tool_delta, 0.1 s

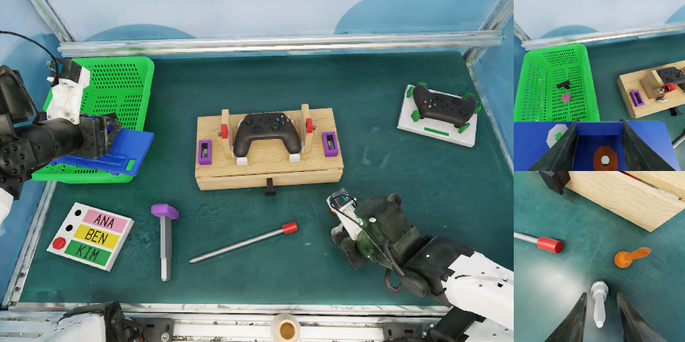R 155 679 204, -32 83 46, 82 -1 57, 39. L -305 462 348, 15 67 72, 98 0 -21, 52. Camera 708, -4 88 47, 100 5 0

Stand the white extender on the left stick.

R504500499501501499494 L500500500500500500497
